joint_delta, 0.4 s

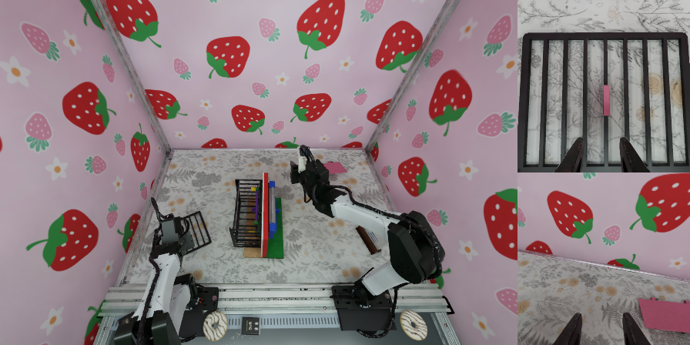R joints 32 90 56 19 20 3, 440 -95 246, 95 20 -24, 21 -98 3, 35. L joints 13 47 17 -29 -8 -10, 198 372 48, 46 24 -85, 43 -90 -2, 31. Camera -117 65 878, 62 -1 -78, -1 -100 0

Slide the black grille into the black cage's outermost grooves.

L500515475611492492499
